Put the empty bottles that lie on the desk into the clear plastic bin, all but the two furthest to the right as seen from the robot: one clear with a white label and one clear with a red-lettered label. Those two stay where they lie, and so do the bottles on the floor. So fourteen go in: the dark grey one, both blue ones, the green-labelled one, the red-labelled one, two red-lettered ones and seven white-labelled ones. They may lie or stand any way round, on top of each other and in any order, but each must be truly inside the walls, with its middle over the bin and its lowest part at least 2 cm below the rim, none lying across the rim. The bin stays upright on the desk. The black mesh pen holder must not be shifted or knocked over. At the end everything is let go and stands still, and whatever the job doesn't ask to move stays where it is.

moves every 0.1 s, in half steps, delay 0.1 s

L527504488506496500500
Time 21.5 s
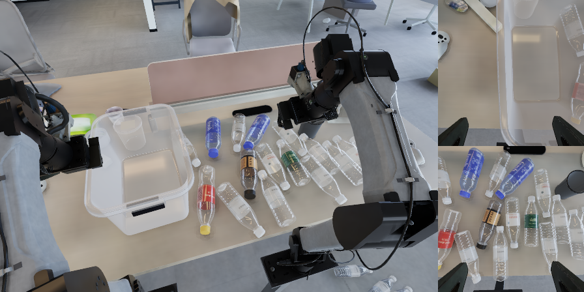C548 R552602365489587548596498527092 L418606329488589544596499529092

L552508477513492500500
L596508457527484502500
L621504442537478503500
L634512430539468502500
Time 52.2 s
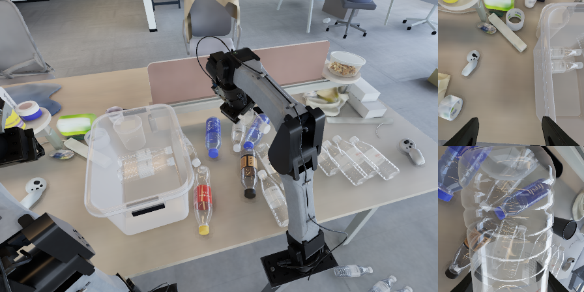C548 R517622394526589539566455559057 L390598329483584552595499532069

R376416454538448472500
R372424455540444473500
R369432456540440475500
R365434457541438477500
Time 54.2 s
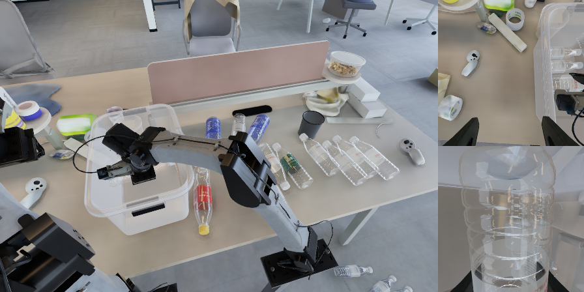C548 R434658357464587534467454583057 L390598329483584552595499532069

R508598507487504500500
R506572513494502500500
R505540525
R502520534
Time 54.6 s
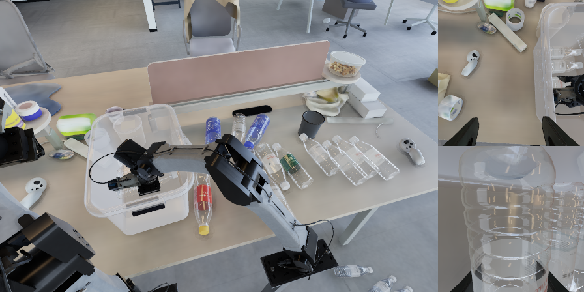C548 R434671357464589529468460586057 L390598329483584552595499532069

R503506528502502501514
R496490524503502503513
R494476517504500506508
R493476515504500506500
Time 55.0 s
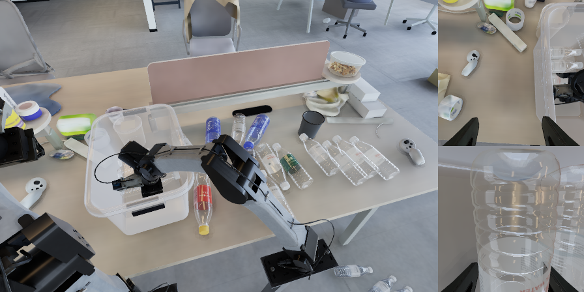C548 R434676360466590527468462587069 L390598329483584552595499532069

R498482512
R498482512
R498482512
R498482512
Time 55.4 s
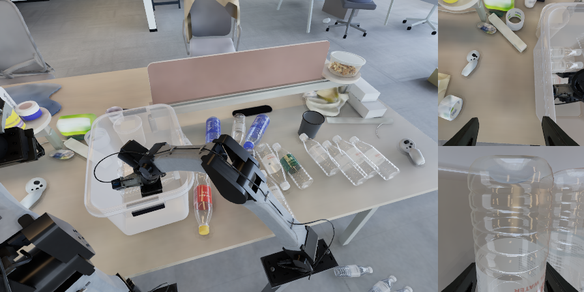C548 R434675360466590527468462587069 L390598329483584552595499532069

R497482510
R496484505
R497486503
R497486503
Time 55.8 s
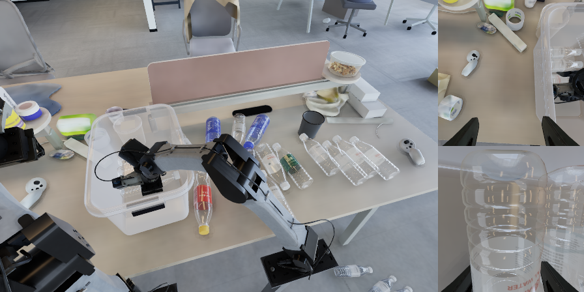C548 R434675361466590528468461587069 L390598329483584552595499532069

R497488501
R497488501
R497488501
R498490499
R498490499
R498490499
R498490499
R498492499
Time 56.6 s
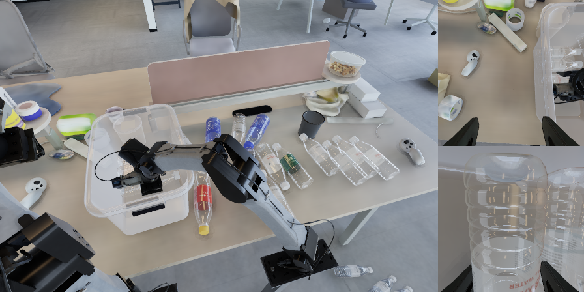C548 R434675361465589528469461586069 L390598329483584552595499532069

R500494500
hold
hold
hold
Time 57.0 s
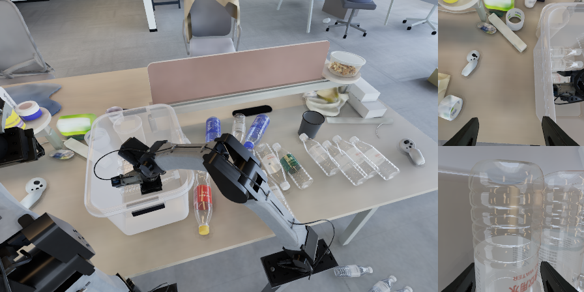C548 R434673361464589528469460586069 L390598329483584552595499532069

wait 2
R509476492
R515450486498500499500
R533406481491502501500
R545374483486502504500
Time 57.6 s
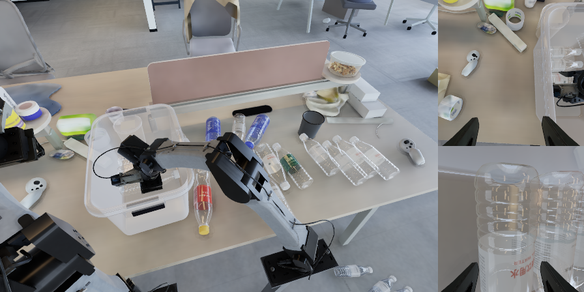C548 R436669360465589528468461586069 L390598329483584552595499532069

R553352492480506508500
R556346501477510514500
R563354506472512514500
R568366503470514514500
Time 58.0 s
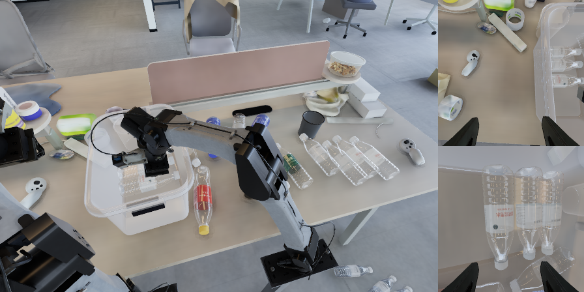C548 R446644360465591522472467590069 L390598329483584552595499532069

R577378502469518513521
R583384504469522513521
R598398510468530515510
R608410516470536516500
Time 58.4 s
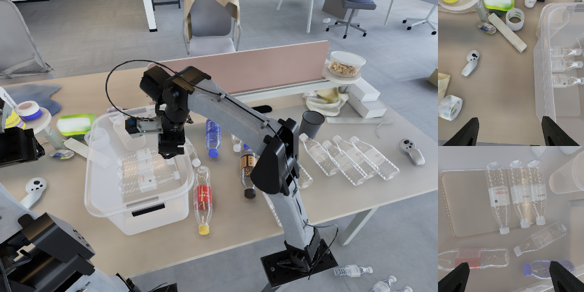C548 R464618362463592514487480597089 L390598329483584552595499532069

R626438520470542514500
R632458521473546512500
R642492523472546508500
R646522522472546503500
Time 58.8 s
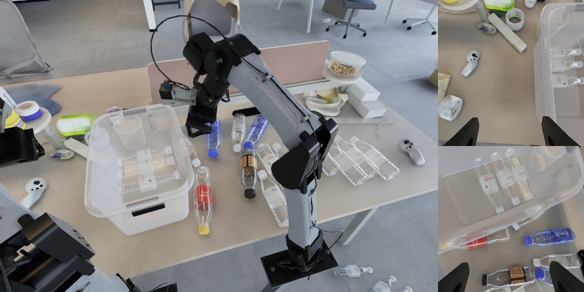C548 R485606368459590517510486598089 L390598329483584552595499532069

R643552525472544502500
R638564530474542502500
R635574531479540501500
R633578530480538502500
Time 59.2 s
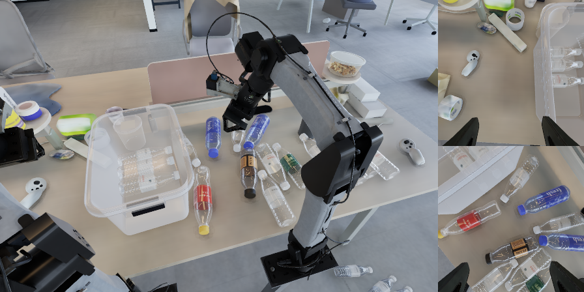C548 R512610374463591521538494592089 L390598329483584552595499532069

R631584530483534501500
R629586529485532501500
R629590529485532501500
R628594526484530503500
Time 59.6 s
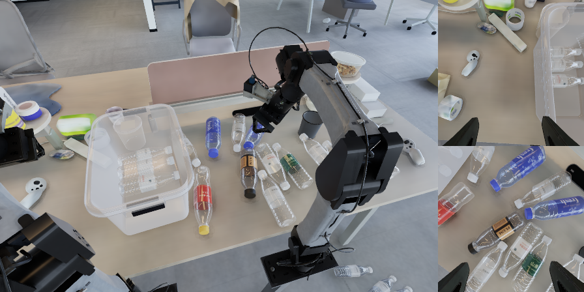C548 R537620382470591527560496580089 L390598329483584552595499532069

R626596528484530503500
R626600528484530503500
R623610529482530505500
R625624530477530505500
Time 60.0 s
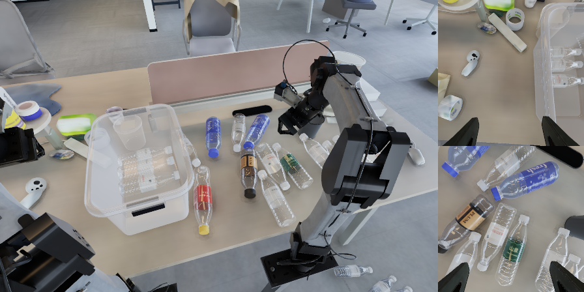C548 R561628388478591535576494565089 L390598329483584552595499532069

R623630529477530507500
R624630527479530508500
R613622522479528506500
R601612518479526506500
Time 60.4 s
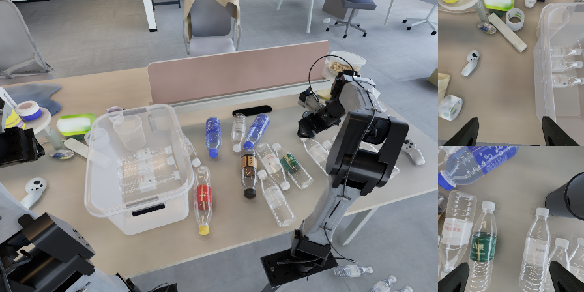C548 R583642395484592535587496549089 L390598329483584552595499532069

R581590517484522505500
R567572520488518505500
R539554510490512505500
R518544504490506505500
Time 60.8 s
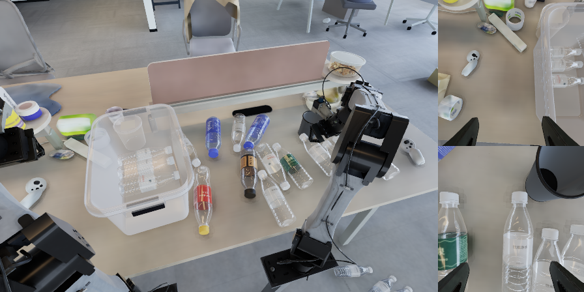C548 R597651398488594533592498539089 L390598329483584552595499532069

R504540499490504505500
R502538501492502506500
R502540501490502505500
R501540498490502505500
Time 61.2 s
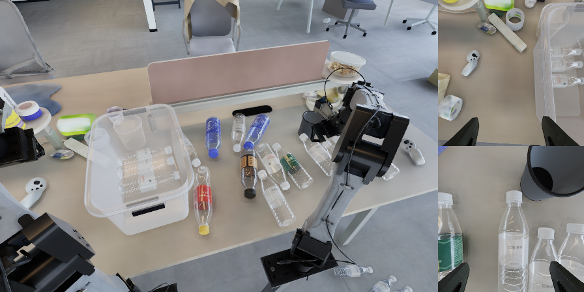C548 R598652399489594533592498538089 L390598329483584552595499532069

R501536498492502506500
R499522497494502504500
R499510497
R501504498
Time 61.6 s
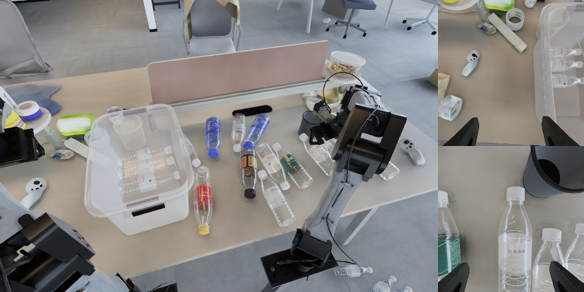C548 R598656399487595530593501537089 L390598329483584552595499532069

hold
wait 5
R501518496500500500494
R506534494500502500494
R505556491497502501490
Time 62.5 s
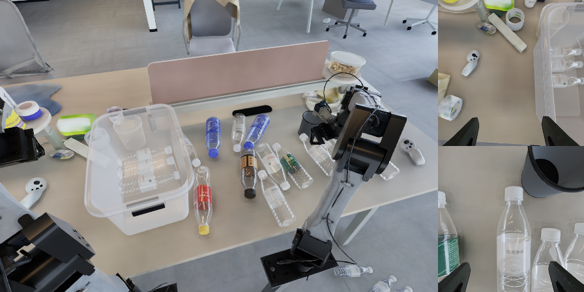C548 R599657399488594531593500537086 L390598329483584552595499532069

R497572484494502504493
R492578485494500504500
R490576484494500504500
R490568484495500503500
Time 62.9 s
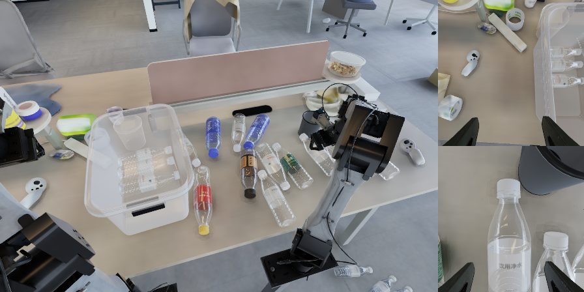C548 R600668399488594531593500536078 L390598329483584552595499532069

R490562486
R490552486
R492546487
R492532487
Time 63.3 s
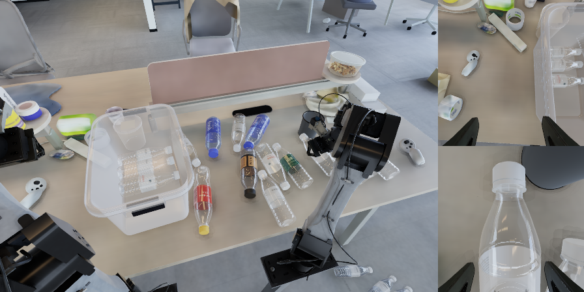C548 R600675399488594531593500536078 L390598329483584552595499532069

R492522487
R491514489
R493512489
R493512489497500503494
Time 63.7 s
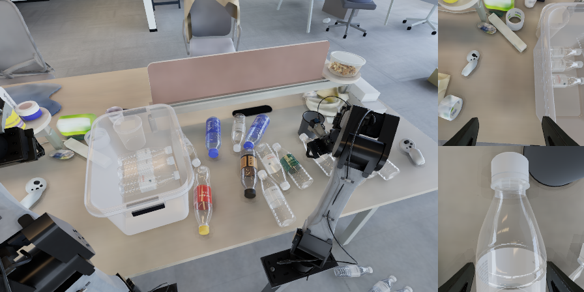C548 R600676399488594531593500536078 L390598329483584552595499532069

R493514489497500503494
R494510492497500501489
R496506494497500501489
R497502497500500500489
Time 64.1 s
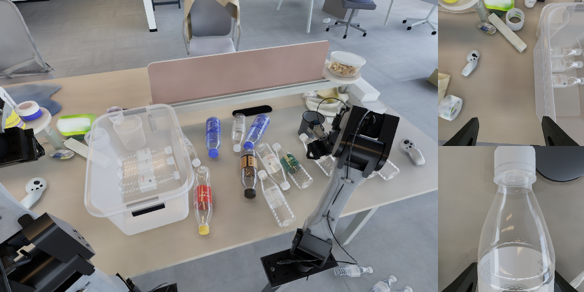C548 R599678398487595530593501536063 L390598329483584552595499532069

R498502499500500500489
R498500499500498500489
R498500499500500500489
R498500499500500500489
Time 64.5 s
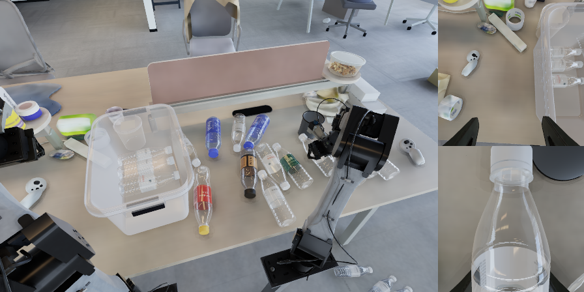C548 R599678398487595530593501536057 L390598329483584552595499532069

R498500499500500500494
R490472497500498500494
R483444494501498498494
R452404487502494492504
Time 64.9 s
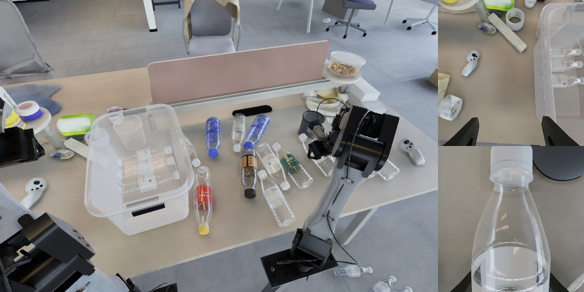C548 R599678397487595529593502536057 L390598329483584552595499532069

R432364484507492483500
R400346485515488473500
R383350477518486470500
R376376462514488469500
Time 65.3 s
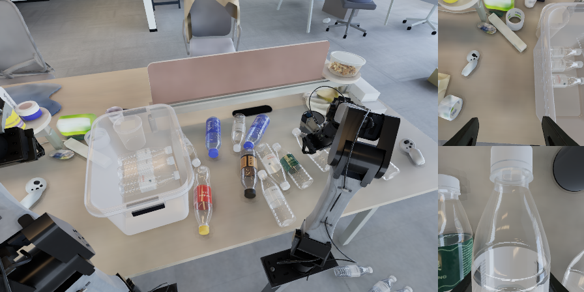C548 R586662393490595529591497541057 L390598329483584552595499532069

R378394454510490468500
R378402454511492466500
R380402455515492467500
R382402454517494466500
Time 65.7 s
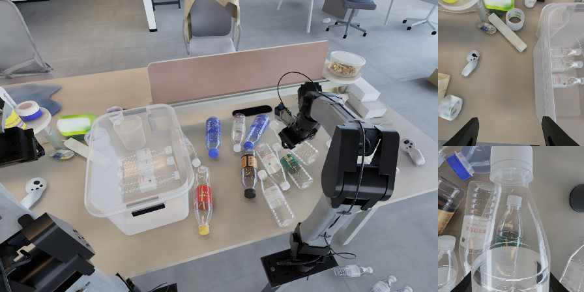C548 R561646386499595532584483552057 L390598329483584552595499532069

R384402454521494467500
R384396463527494469500
R383384471534496471500
R383380473538494474500
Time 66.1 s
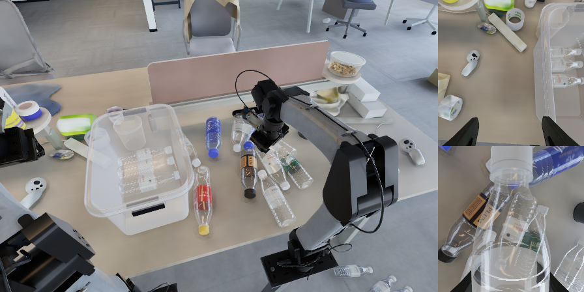C548 R534635374510593535570468564057 L390598329483584552595499532069

R380384476539494477500
R377396477538492479500
R371408477538490479500
R369410475541484484500
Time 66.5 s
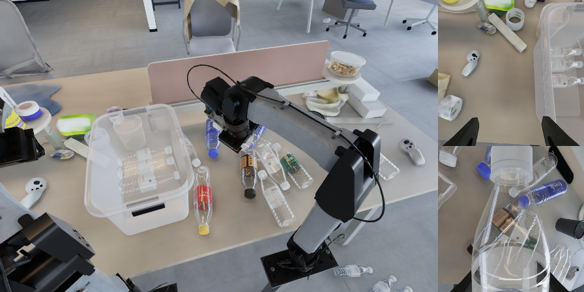C548 R511622366516587547556452568057 L390598329483584552595499532069

R365408476542480486500
R364408473543474491500
R357412473544470493500
R357420469541462496500
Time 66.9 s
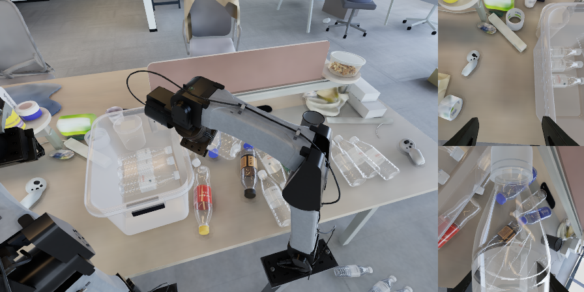C548 R489614360513579560542441569057 L390598329483584552595499532069

R355426466540456498500
R356438464536446499500
R352448463532438500500
R373474463518440495500
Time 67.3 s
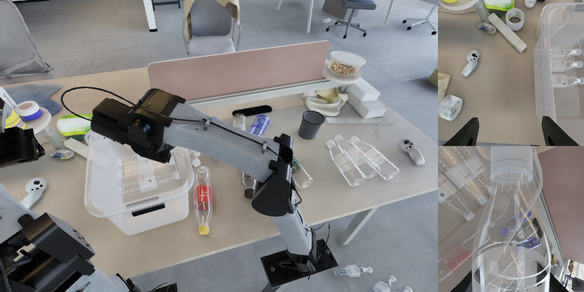C548 R461608354492569572527432568057 L390598329483584552595499532069

R391498467507444492500
R419538472486450491500
R434568470471454493500
R462608469457456490500
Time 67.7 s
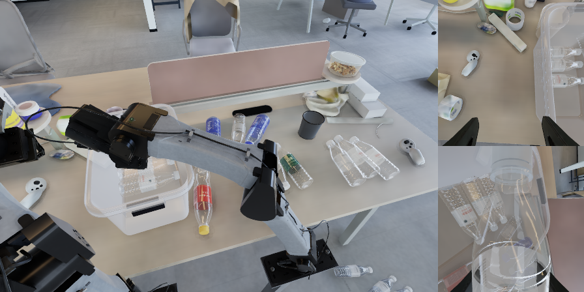C548 R444612349473569567508432573057 L390598329483584552595499532069

R481646473447456489500
R507660477445456489500
R516636471448454498500
R516608463454454506500
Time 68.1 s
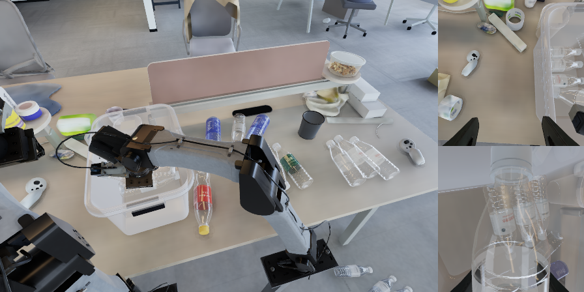C548 R441643347471587540488455589057 L390598329483584552595499532069

R510592461461454511500
R503574472474464510500
R497562482482472509500
R488544498491482508500
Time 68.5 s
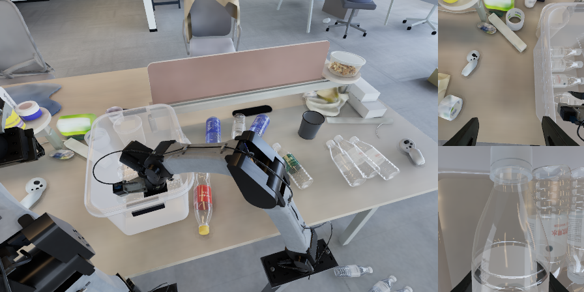C548 R444666343465592515471475592057 L390598329483584552595499532069

R489542513496488505500
R490532524497492501500
R491520529
R489502522502496501514
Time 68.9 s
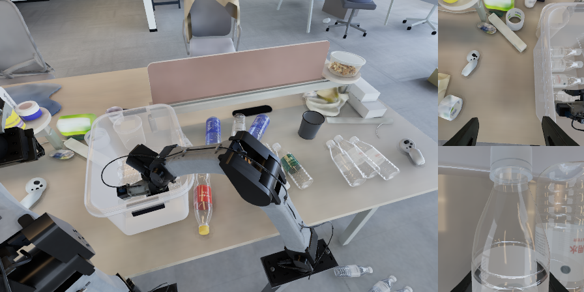C548 R444672345463592511468477592057 L390598329483584552595499532069

R484486518503496505513
R485478514504498506508
R483476513504498506500
R483476513504498506500
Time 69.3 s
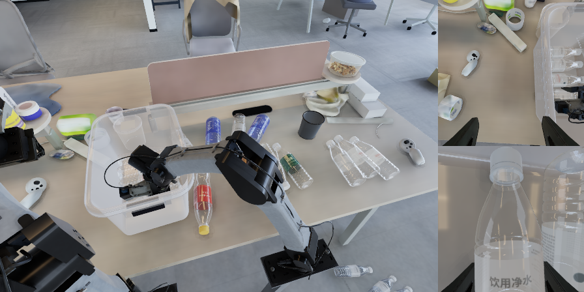C548 R444674346465593510468478592069 L390598329483584552595499532069

R483476513504498506500
R489482509
R496492505
hold
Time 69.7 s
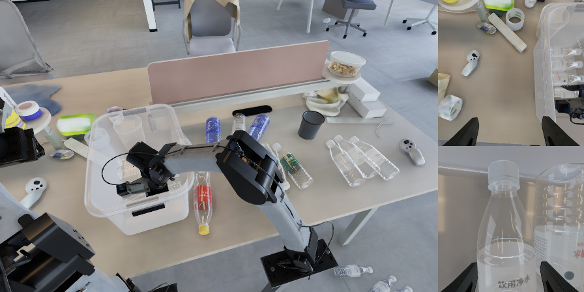C548 R442672347462592511468476591069 L390598329483584552595499532069

hold
hold
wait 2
R505474497
R511446493500502500500
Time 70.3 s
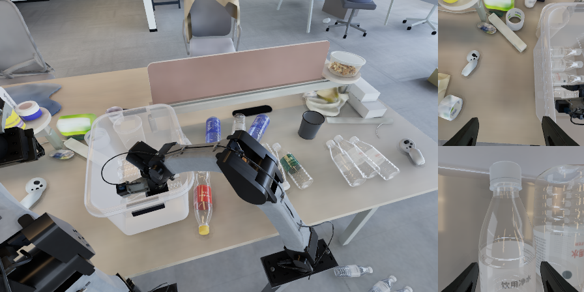C548 R442671347463592510467477591069 L390598329483584552595499532069

R520396496499508502500
R527348500501514504500
R533304509503520511500
R536286518507524517500
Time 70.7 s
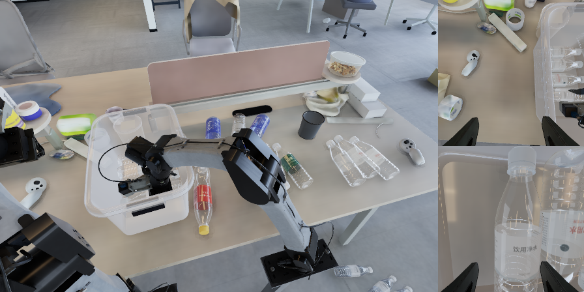C548 R449659344472596506468484593069 L390598329483584552595499532069

R552296521505528516517
R567316521505532512517
R586336521501536509508
R596346522503538509500
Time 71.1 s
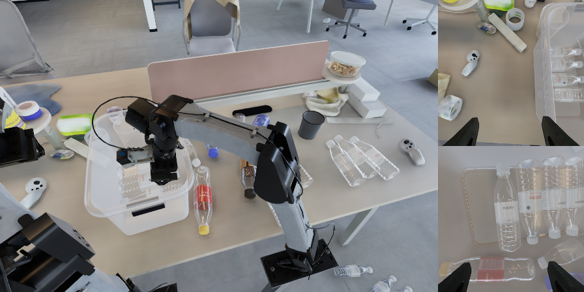C548 R460631347472596508481486597085 L390598329483584552595499532069

R616364525503542511500
R631380525505546512500
R650410525501548509500
R658434524502550507500
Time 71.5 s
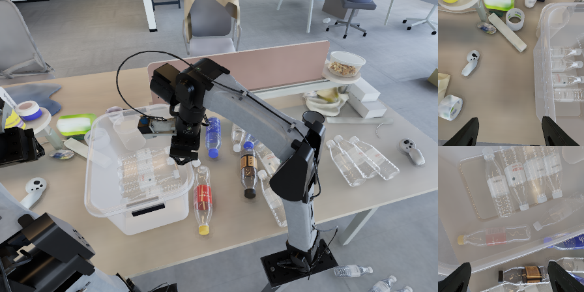C548 R480613352472595514504487599085 L390598329483584552595499532069

R667470518497550503500
R668498514494548500500
R664518513492546498500
R659528509492544499500
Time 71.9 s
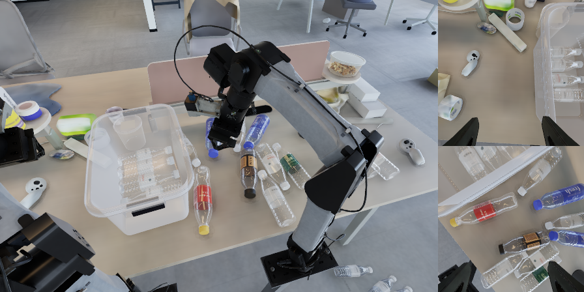C548 R509610358478595520533488594085 L390598329483584552595499532069

R653536507492540499500
R648542510493536502500
R641548512495532503500
R639554511495530503500
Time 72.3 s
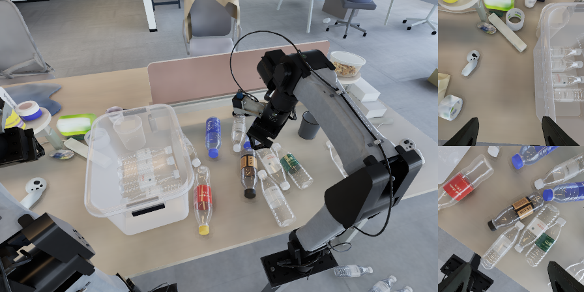C548 R533616361484597519555493583085 L390598329483584552595499532069

R636556508497530501500
R634558509497528501500
R632560509497528501500
R631564511497528503500
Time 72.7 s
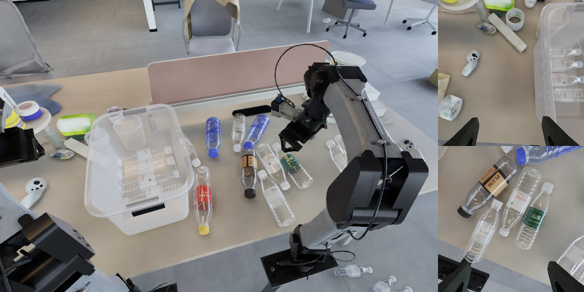C548 R559625365489597520574495568085 L390598329483584552595499532069

R630574513492528504500
R630582514490528505500
R628582514490530505500
R628580514492530506500
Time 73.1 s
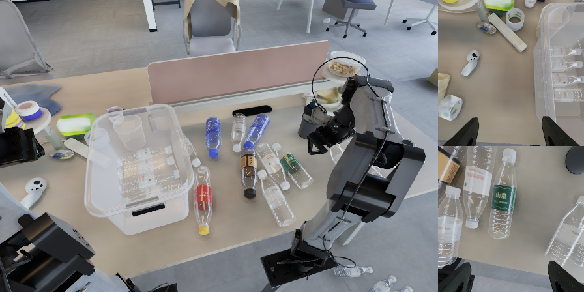C548 R584635369493598519586496550085 L390598329483584552595499532069

R627578516492532504500
R629570523495532503500
R620556526499530502500
R612548523500528500500
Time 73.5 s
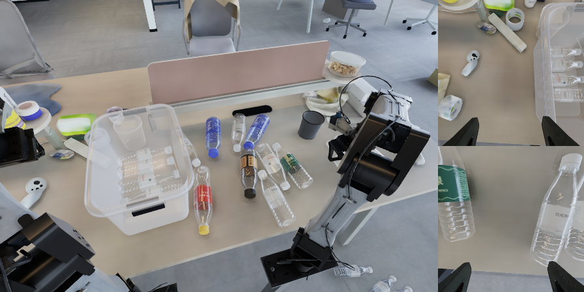C548 R607649372493599515595502532085 L390598329483584552595499532069

R588538520501524498500
R570530518501520498500
R539514510501514498500
R521504507501508498500
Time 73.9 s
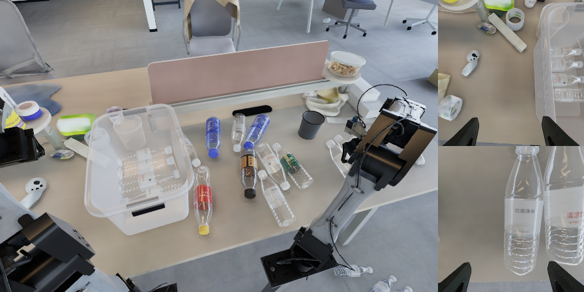C548 R621657374494599514598503521085 L390598329483584552595499532069

R509498505501506496500
R506498506
R503500503
R503500503
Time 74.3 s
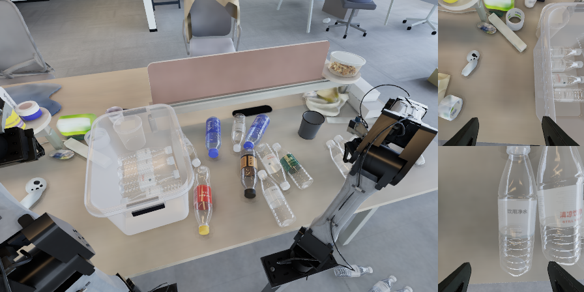C548 R623657375494599515598503519085 L390598329483584552595499532069

hold
hold
hold
hold
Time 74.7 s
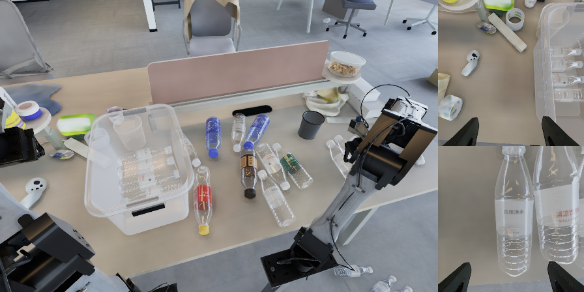C548 R624657375496599515599502517085 L390598329483584552595499532069

hold
hold
R498524499500498500494
R499548497500498500494
R490564491497498503493
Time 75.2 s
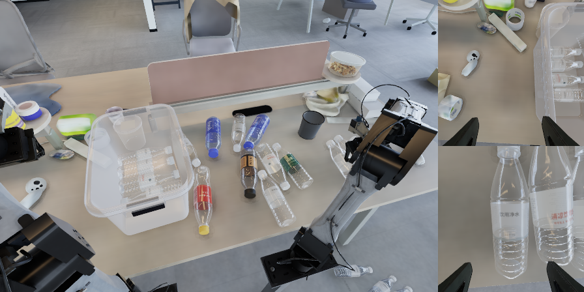C548 R625658376498599517599499517081 L390598329483584552595499532069

R486566485494498506500
R487558487494498506500
R489554490494498506500
R489552490494498504500
